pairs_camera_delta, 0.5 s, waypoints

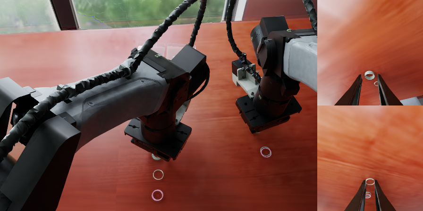R 197 42 765, 0 51 86, 93 -32 19, 20. L -1 86 732, 0 51 86, 87 43 -25, 34. Camera 696, 0 -50 -87

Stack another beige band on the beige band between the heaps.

R: position x=-22 y=-7 z=-34 rotation rx=-0.5 ry=-0.3 rz=+0.3 grip=-4 | L: position x=-29 y=-17 z=-19 rotation rx=+0.3 ry=-3.7 rz=-6.2 grip=+1
